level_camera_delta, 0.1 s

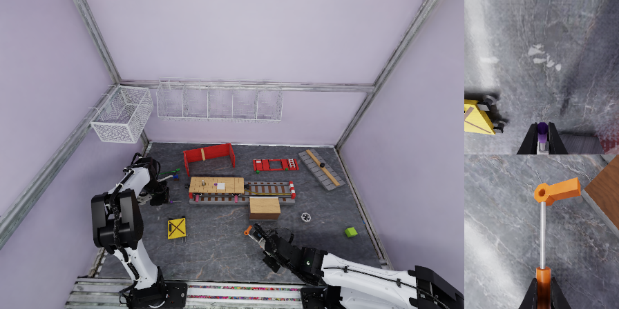R 136 808 203, -35 83 43, 64 -12 75, 13. L -285 808 400, 18 98 3, -15 -1 99, 10. Camera 859, 1 77 64, 100 -1 0

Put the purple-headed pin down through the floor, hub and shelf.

R500498498499500500487 L500498499500501501490
